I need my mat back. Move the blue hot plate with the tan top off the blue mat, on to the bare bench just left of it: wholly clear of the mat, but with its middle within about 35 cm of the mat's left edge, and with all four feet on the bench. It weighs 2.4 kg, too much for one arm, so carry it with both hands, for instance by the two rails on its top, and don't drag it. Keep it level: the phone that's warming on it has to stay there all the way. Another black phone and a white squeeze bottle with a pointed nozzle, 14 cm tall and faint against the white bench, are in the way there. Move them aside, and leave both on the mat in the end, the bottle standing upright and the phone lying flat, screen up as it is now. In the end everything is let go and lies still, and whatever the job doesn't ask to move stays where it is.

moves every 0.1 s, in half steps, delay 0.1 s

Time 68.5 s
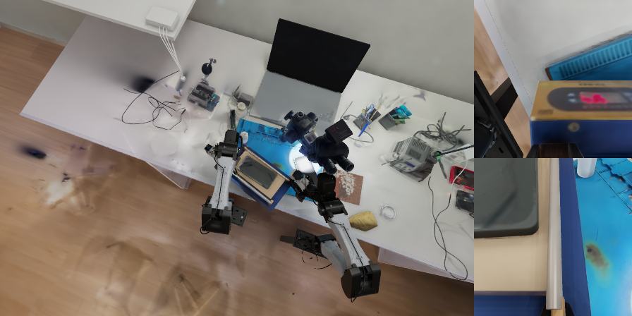C573 R555768305433561543559509580009 L486768315495600497561506579022

R383472578514494497492 L383480554515496499490
R383470590518496498492 L385476573516498499490
R384466594520498497492 L386472583521500499490
R383468597523498499492 L385472585521500499490
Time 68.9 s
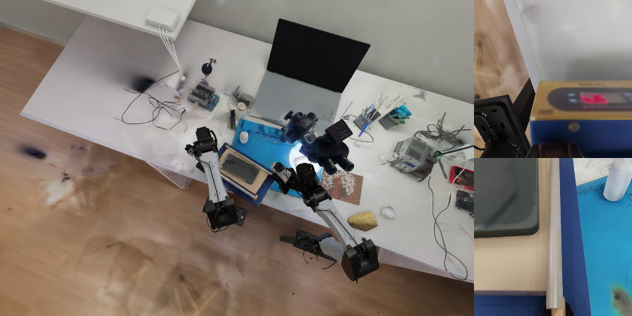C573 R539767312431563536554511584009 L469768318495600493555509583022

R381470593523498499492 L385474583521500499490
R381474593521498499492 L386476581522500501490
R383474590521498499492 L385478579520500502490
R383476590521498499492 L385478579520500502490
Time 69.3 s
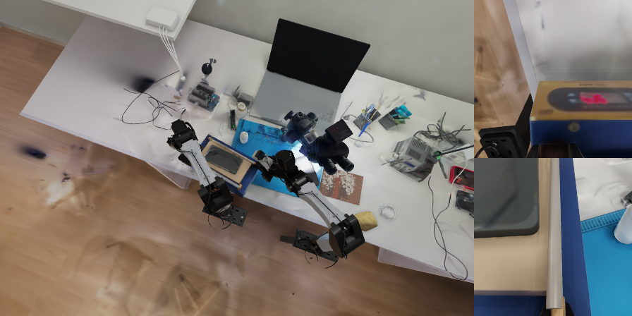C573 R518766326429562532548510587009 L448767327496600493550508586022

R382474588521498499492 L387478578520500502490
R383476584518498498492 L387480572520500502490
R385478579518498498492 L388482567518500502490
R391478571516500499492 L397482562516500503490
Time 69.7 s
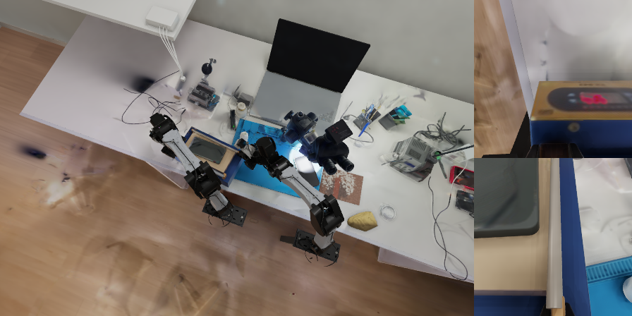C573 R499767339427561529543509590009 L429768337496600495545506589022

R397480564516500499492 L403482558516502503490
R412486553516502499492 L420486550516502503490
R424488545516502497492 L430490543516502503490
R443496530514504497492 L450498532513504502490
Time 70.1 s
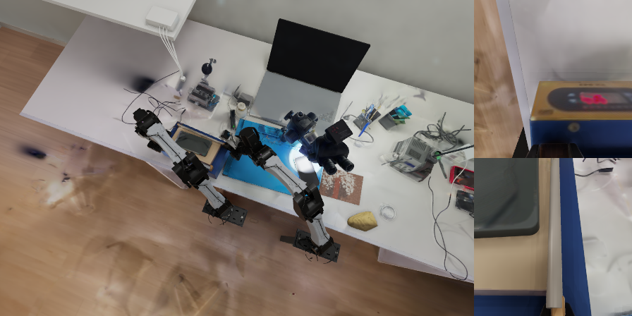C573 R484770348425561527540509591009 L415771343496600495542506591022

R457502523514504497492 L463504527513506502490
R473508513514506497492 L480506523514508504490
R482510510516506499492 L488508521516508503490
R486510509516508499492 L492506520516508505490
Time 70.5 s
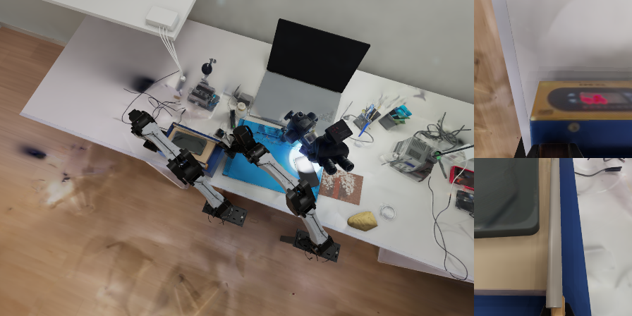C573 R481774350425562525538509592009 L411777344498600494541506591022

R486518509516508499492 L492510522516508505490
R486528509515508499492 L493516523515508506490
R486536509515508499492 L491522524513508506490
R488542508515510499492 L492528526513510506490
